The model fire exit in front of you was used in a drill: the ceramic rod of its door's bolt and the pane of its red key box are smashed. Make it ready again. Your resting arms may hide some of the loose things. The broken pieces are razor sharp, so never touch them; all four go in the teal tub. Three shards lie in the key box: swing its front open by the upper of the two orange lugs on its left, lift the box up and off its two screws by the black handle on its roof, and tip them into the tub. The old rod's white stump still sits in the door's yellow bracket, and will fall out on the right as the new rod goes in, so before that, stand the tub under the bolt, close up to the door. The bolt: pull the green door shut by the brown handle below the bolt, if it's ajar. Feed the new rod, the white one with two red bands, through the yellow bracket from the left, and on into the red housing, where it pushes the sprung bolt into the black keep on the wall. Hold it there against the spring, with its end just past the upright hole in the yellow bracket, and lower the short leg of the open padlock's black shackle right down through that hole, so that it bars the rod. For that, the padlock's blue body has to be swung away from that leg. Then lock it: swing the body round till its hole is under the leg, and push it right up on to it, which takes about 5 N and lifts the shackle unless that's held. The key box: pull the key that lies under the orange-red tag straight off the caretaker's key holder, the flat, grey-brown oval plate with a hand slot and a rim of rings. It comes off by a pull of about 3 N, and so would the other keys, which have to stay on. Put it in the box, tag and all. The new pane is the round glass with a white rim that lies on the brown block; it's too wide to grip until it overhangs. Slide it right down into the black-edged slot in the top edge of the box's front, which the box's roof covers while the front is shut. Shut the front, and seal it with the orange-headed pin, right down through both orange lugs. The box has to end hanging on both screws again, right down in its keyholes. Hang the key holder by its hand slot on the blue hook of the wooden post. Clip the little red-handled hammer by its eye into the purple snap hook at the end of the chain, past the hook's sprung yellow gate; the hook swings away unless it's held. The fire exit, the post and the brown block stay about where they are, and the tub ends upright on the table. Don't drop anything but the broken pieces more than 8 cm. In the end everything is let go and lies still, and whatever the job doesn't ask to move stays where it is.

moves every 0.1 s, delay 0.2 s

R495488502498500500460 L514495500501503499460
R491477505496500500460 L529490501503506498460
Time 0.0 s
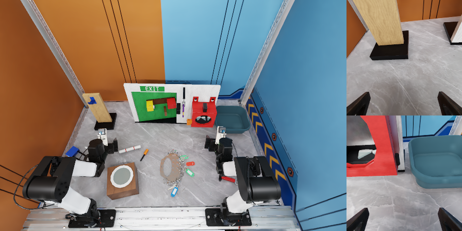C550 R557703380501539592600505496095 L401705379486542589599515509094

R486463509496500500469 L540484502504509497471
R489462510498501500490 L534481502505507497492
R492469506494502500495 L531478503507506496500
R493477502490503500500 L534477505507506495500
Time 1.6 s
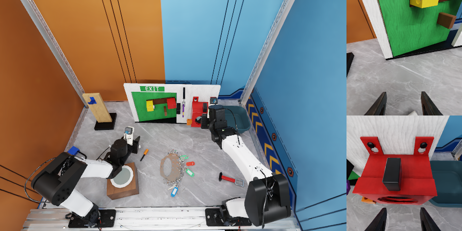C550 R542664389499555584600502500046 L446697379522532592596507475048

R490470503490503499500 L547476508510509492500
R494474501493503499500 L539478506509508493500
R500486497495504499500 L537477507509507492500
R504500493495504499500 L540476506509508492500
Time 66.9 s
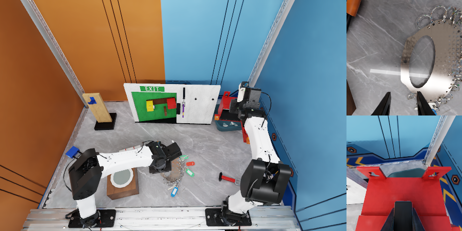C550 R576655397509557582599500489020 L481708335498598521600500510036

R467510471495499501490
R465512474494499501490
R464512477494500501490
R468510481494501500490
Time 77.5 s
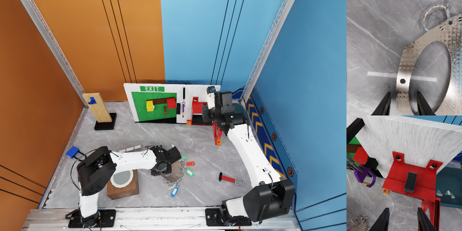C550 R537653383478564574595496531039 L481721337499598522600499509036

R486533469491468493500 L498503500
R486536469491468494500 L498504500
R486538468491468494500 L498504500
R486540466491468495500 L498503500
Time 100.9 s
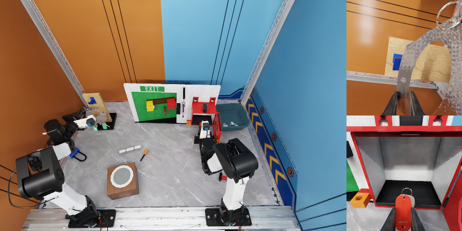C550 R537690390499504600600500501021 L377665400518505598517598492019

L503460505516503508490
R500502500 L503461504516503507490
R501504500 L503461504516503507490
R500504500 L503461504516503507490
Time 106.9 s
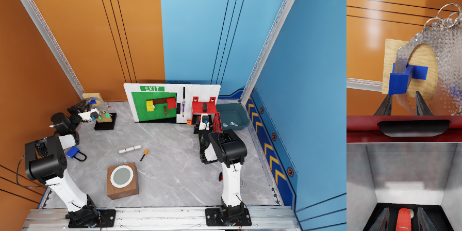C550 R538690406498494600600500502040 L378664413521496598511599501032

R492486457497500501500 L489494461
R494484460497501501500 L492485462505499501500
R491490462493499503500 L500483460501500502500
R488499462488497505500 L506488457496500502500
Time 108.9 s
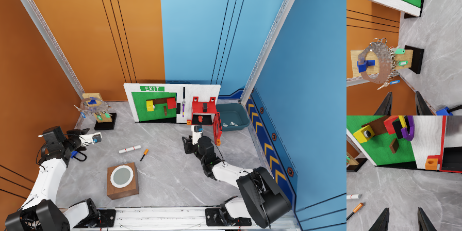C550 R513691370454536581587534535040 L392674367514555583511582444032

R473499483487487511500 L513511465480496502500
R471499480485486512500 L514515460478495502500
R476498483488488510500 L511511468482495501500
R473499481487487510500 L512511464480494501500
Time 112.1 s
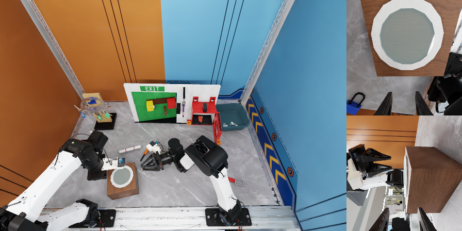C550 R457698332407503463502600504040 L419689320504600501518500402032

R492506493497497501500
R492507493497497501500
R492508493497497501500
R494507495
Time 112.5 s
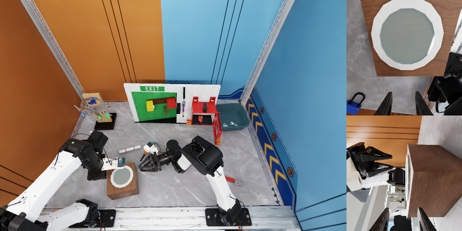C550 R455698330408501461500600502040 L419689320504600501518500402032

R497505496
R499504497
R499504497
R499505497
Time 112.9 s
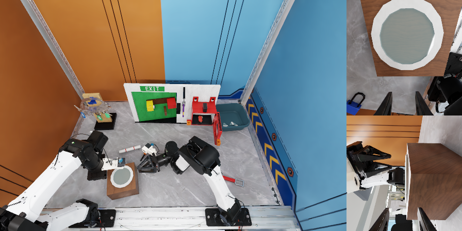C550 R454699330408500460499600501040 L419689320504600501518500402032

R499505497
R499505498
R500504498
hold
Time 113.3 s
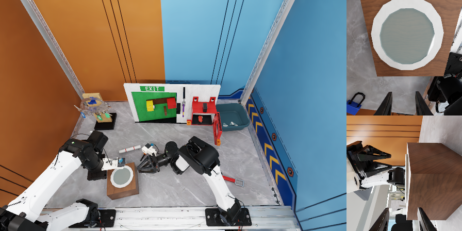C550 R454699329408500460500600500040 L419689320504600501518500402032

hold
hold
R502501494500500500490 L501503504500508501507
R504501488500500500491 L501505507500515501507
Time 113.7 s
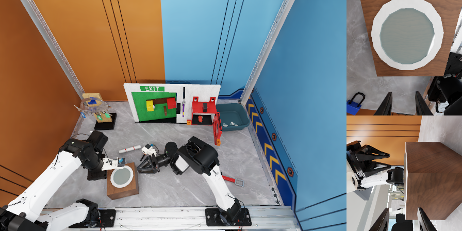C550 R454700329409500460499600500038 L419689320504600501518500402034

R506502483500500499495 L502508510500522502500
R507502480 L502509513501525502500
R507498481501500500500 L503510515501528502500
R506493484503501502500 L502510515501528502500
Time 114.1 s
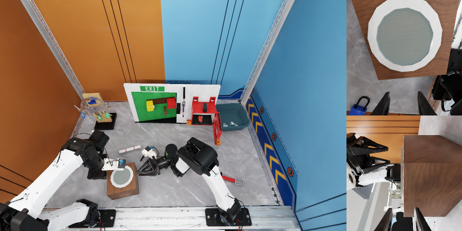C550 R455702324410501457502600498031 L419690322503600499504499400039

R504489491504502503500 L503510515501529502500
R502487497504502503500 L503510515502529502500
R500486502504503503500 L503510515502529502500
R500487503504503503500 L503511515502529502500
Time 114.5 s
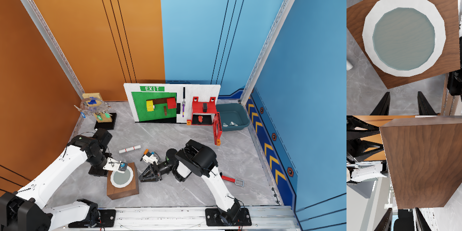C550 R456703319410501456503600497031 L420694327502600499475500403039

R500488503504503503500 L502509510501522502500
R500489502504502503500 L501510507501515501500
R500490502503502503500 L500511503500509501500
R500495501502501502500 L500514501500505501500
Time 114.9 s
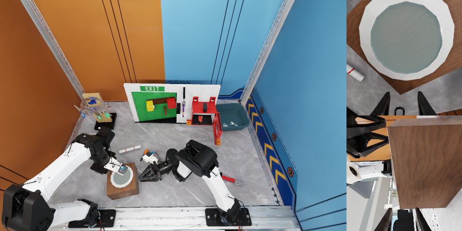C550 R456701320410501457501600499031 L421695330501600501457502410039

R501499501 L499515499499504501500
L499515499499503501500
L500514499
L500513499
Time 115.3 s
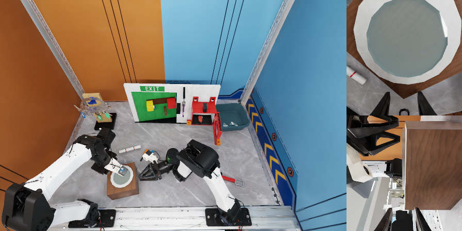C550 R456700320409500457500600500031 L421698330501600502455502411039

L499510499
L499508499
L499506498
L499506497
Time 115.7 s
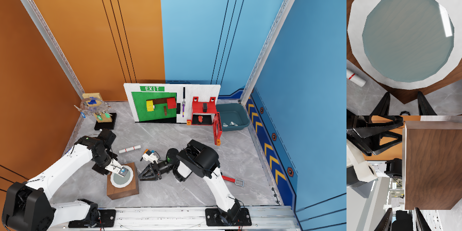C550 R456700320409500457500600500031 L421699331501600503455503411039

L499507497497501501500
L499506497498501501500
L499505497
L499505497
L499505496
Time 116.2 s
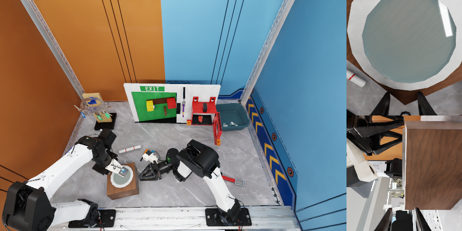C550 R456700320409500457500600500031 L421700331501600502454502411039

L499505496
L499505496498501501500
L499505496498501501500
L499505496498501501500
L498502496498501501500
L498500496
L504499494
L510499493
L515499491
L518499490497498499500
L518499489497496498500
L519499488497496498500
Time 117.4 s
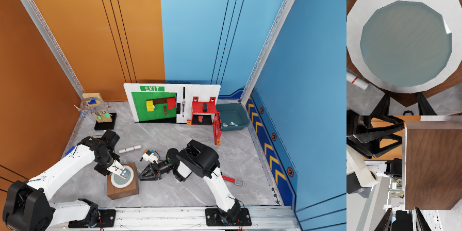C550 R456700320409500457500600500031 L424700329498600503450502413039

L520499488497495497500
L519499489497495496500
L516499490497495496500
L512499492497495496500
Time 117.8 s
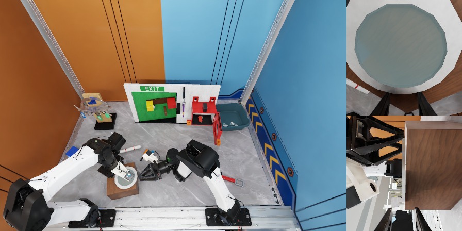C550 R456700320409500457500600500031 L429700327497600503450501413039

L512499492497496496500
L512499491497496496500
L514499490497497496500
L515499490497497496500
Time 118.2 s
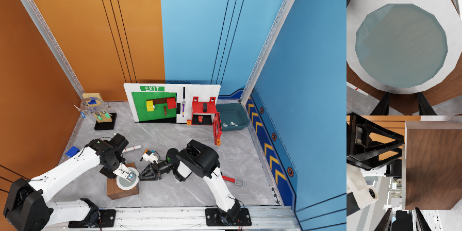C550 R456700320409500457500600500031 L431700326497600503451501413039

L512499491497496496500
L509499493497496496500
L507499495497496496500
L507499495497497496500
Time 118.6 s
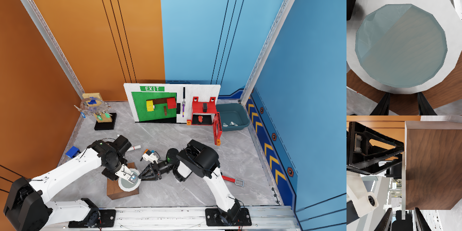C550 R456700320409500457500600500031 L432700325497600503451501413039

L507499495497497496500
L507499495497497496500
L506499495497498497500
L504499497498499498500
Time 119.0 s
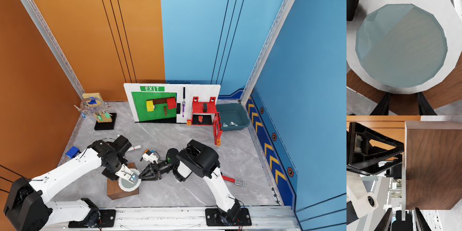C550 R456700320409500457500600500031 L433700324499600502453501412039

L501499499
hold
hold
hold
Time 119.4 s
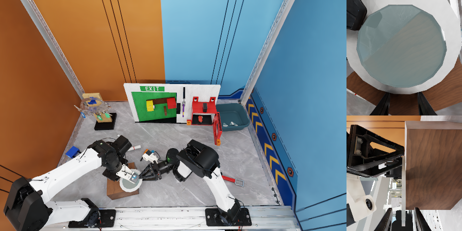C550 R456700320409500457500600500031 L434700324500600501454501411039

hold
hold
hold
hold
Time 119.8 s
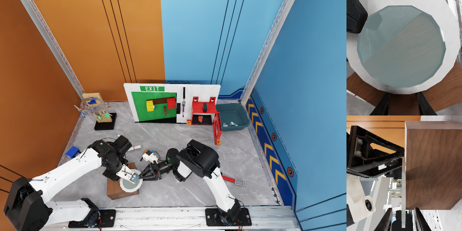C550 R456700320409500457500600500031 L434700323500600500454500411039

R500500500500500500491 L493489500
R500500500500500500491 L487478499501499500500
R500500500500500500483 L481467498
R500500500500500500485 L475459498503500501500
R500500500500500500488 L478468497503501502500
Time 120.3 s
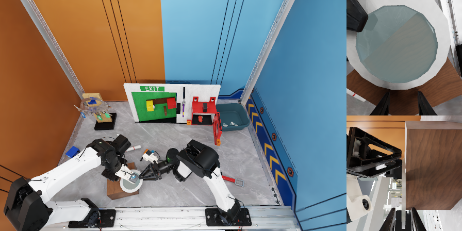C550 R456700320409500457500600500012 L432694323502600499455499411039

R500500500500500500492 L477471495502502503500
L477474495501502503500
L477472497502502502500
L483479498503502502500
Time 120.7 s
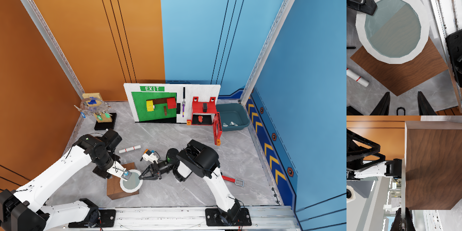C550 R456700320409500457500600500004 L427685321502600498455499410039

R501494501501501498497 L488488498502502502500
R502489502501501497497 L492495499502502502500
R503486502501501496497 L494496502503501502500
R503487502501501497497 L495496504503501502500
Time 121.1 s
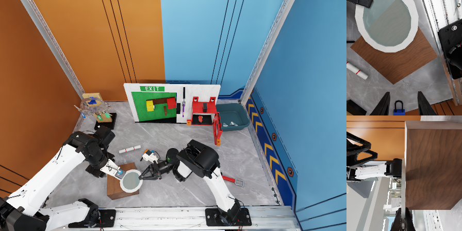C550 R456700320410501457501600500004 L424682320501600497454498411039

R504489502501501497497 L495496504504500501500
R504492502501501497497 L496497504504500501500
R504490501501501497497 L496498503503500502500
R504488502502501498497 L497499503
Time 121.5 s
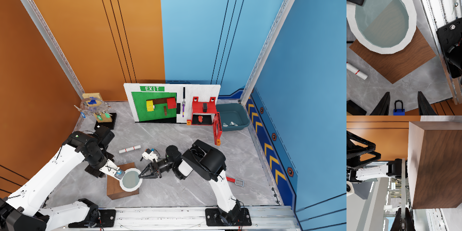C550 R457697320409504458504600500004 L424681320502600498454499411039

R504487502502501498497 L498500503
R504490502502501498497 L499500502
R503493501
R502495501
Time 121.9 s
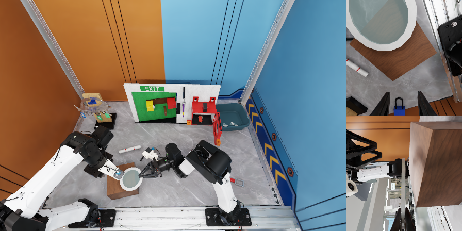C550 R457694320409506458506600500004 L423681320500600500454500411039

R501495501
R501494501
R501493502
R501495501
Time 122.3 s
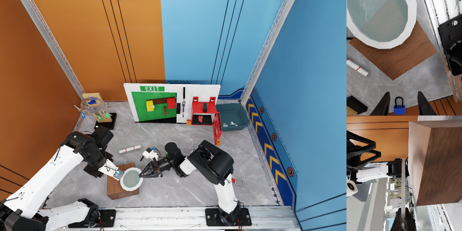C550 R458693320410507458508600501004 L423681321500600500454500411039

R501498501
hold
hold
hold
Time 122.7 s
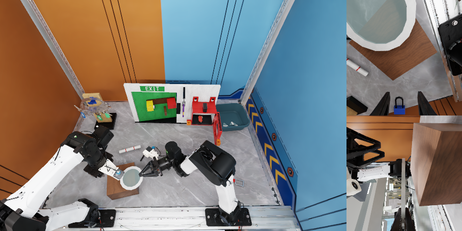C550 R458692321409507459507600502004 L423681321499600500454500411039

R512494506503503495497
R524488513506507490497
R527485514507508489497
R530488515508508487497
R531499513505508483497
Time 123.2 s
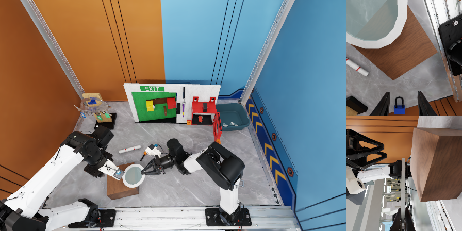C550 R463685325407513466510599509004 L423681321500600500454500411039

R528504511503507482497
R530497514505508483497
R532492513506508483497
R529493512505507484497
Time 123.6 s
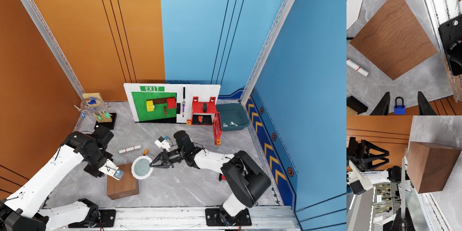C550 R472682330407528477525596515004 L423681321500600500454500411039

R531490512505507484497
R533489512505507483497
R530491511504507485497
R532488511505507485497
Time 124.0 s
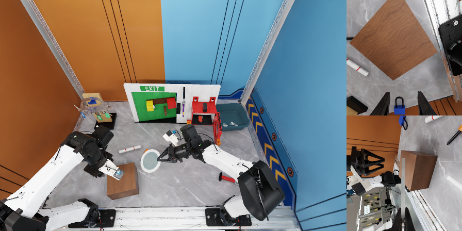C550 R483677336411544491542589520004 L423681321500600500454500411039

R533487511506507485497
R530487511505507486497
R531484512506507486497
R533483512506508485497
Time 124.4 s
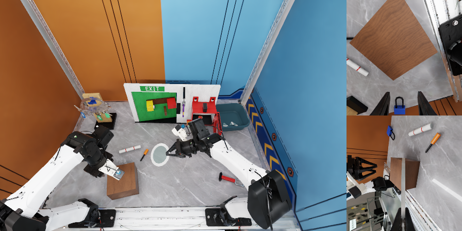C550 R493673341417556504555580522004 L423681321500600500454500411039

R530485512505507487497
R532483513506508486497
R533483513506508485497
R529484512506507487497
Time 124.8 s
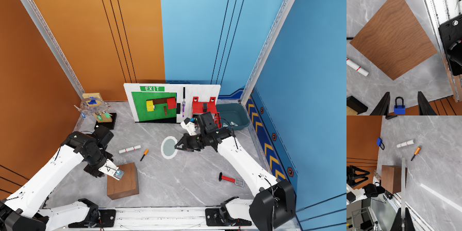C550 R503667346427566516568570523004 L423681321500600500454500411039

R531482513507508487497
R533482514507509486497
R530482514506508487497
R532480516507509487497
